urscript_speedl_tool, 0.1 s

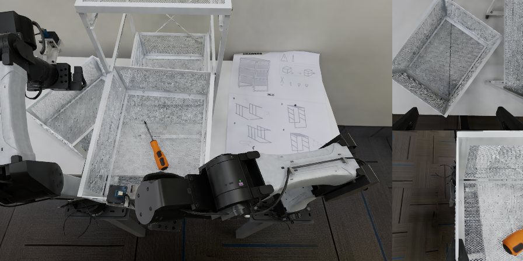R -100 515 116, -65 75 14, 7 -13 99, 3. L -363 526 450, 0 89 46, 100 -1 1, 95. Camera 828, 1 87 50, 100 -2 0

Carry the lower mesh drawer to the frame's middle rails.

speedl(in_tool([-0.012, 0.021, -0.002, 0.02, 0.02, -0.04]), a=5) # right
rq_move(255) # right
speedl(in_tool([0.000, 0.000, 0.000, 0.00, 0.00, 0.00]), a=5) # left
rq_move(0) # left
